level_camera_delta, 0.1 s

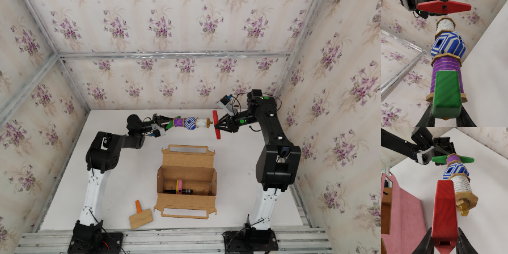R 126 636 550, -82 55 16, 38 32 87, 26. L -86 721 640, 98 -11 15, 17 89 -42, 26. Camera 885, 1 76 65, 100 -1 0

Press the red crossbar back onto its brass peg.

R500507513500501502474 L500500500500500500474
